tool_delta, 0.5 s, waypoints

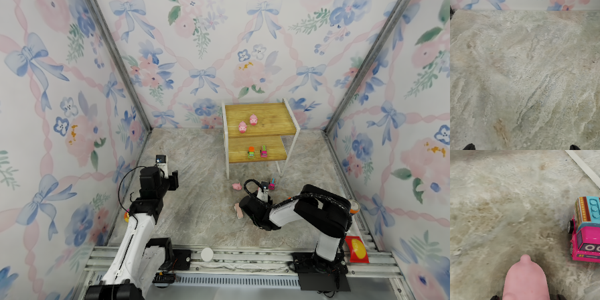R 171 854 415, 18 47 86, 98 1 -21, 39. L -246 689 434, 2 50 87, 100 0 -2, 62. Camera 869, 0 78 63, 100 1 0

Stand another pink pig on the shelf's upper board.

R500500500500500500481 L500500500500500500501
